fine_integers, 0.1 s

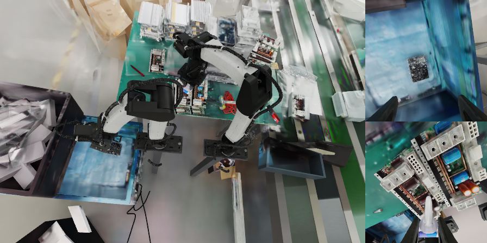R 229 58 140, -4 -3 -100, -49 -87 4, 24. L 7 400 -21, 23 24 -94, 95 -26 16, 79. Camera -263 169 875, 40 -12 -91, 6 -99 16
22850,5758,14006,30046,-7895,-439,2422,720,39968,-2149,-24003,-18761,-5165,7940

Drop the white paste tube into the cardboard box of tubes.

22884,2005,13868,30408,-7605,-114,2248,724,39964,-2165,-24008,-18763,-5163,8030
